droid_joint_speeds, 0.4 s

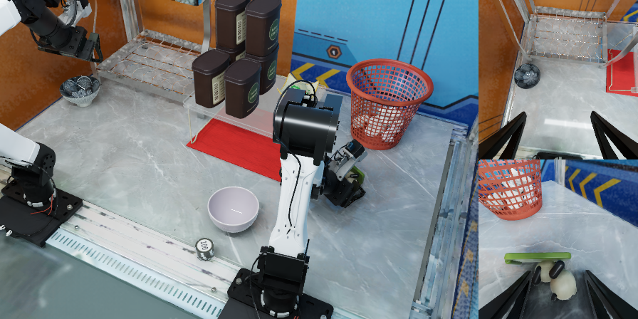R joints 10 105 26 39 35 26, 372 -337 12, 72 -46 -52, -54 -84 1, 77. L joints 7 60 71 -65 1 1, 259 335 252, 58 6 -81, 10 -100 -1, 94. Camera -437 -434 807, 66 32 -68, 44 -90 0

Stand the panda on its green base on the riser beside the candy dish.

[0.00, 0.00, 0.00, 0.00, 0.00, 0.00, 0.18, 0.00, 0.00, 0.00, 0.00, 0.00, 0.00, 0.02]
